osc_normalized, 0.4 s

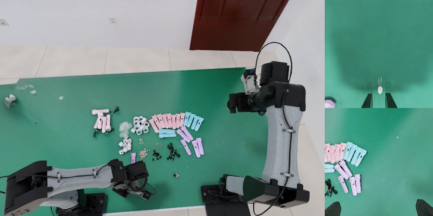R 270 -354 315, 45 1 -89, -1 -100 -2, 92. L 58 108 22, 1 -1 -100, -85 52 -1, 17. Camera -85 -31 900, 52 -3 -85, -7 -100 0

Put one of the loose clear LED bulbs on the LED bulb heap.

[0.000, 0.000, 0.000, 0.000, 0.000, 0.000, -1.00, 0.004, -0.009, -0.023, 0.000, 0.005, -0.003, 0.61]
